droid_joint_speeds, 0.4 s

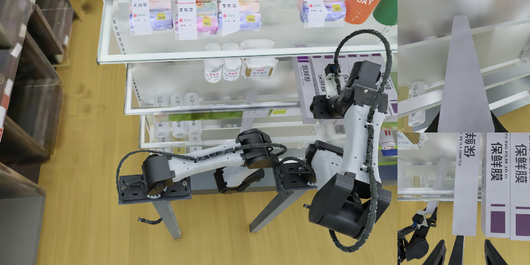R joints -26 40 33 -57 -13 -21, 170 -272 371, 48 1 -88, -3 -100 -3, 47. L joints -80 179 61 77 -55 -32, 198 -91 34, 89 -28 -37, -32 -95 -5, 39. Camera -256 122 1132, 44 -4 -90, -8 -100 0

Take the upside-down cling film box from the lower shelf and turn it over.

[0.00, 0.00, 0.00, 0.00, 0.00, 0.00, 0.07, -0.14, -0.32, -0.51, -0.05, 0.02, -0.41, 1.00]
